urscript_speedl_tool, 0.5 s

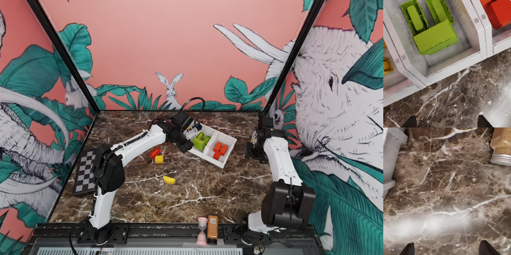R 295 724 416, 5 97 23, 98 -1 -18, 55. L -18 743 496, 30 91 30, 56 9 -82, 52. Camera 887, 1 77 63, 100 -1 0

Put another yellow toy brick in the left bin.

speedl(in_tool([0.000, 0.000, 0.000, 0.00, 0.00, 0.00]), a=5) # right
rq_move(102) # right
speedl(in_tool([-0.109, -0.049, -0.004, -0.11, -0.14, 0.37]), a=5) # left
rq_move(110) # left
